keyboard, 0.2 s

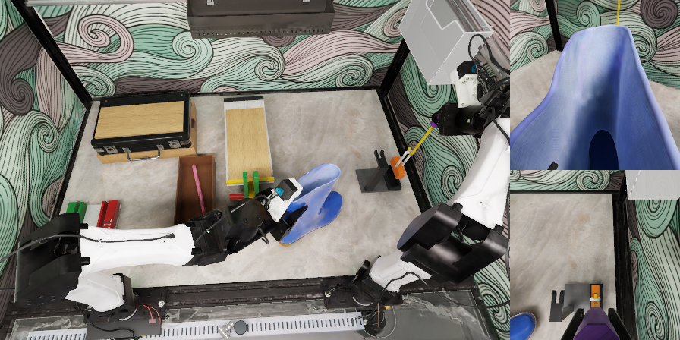R 432 540 474, -5 72 69, 100 1 6, 20. L 91 634 304, 76 28 58, 60 3 -80, 50. Camera 853, 0 85 52, 100 1 0

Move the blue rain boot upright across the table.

R> x20 L> r5 j1 x43
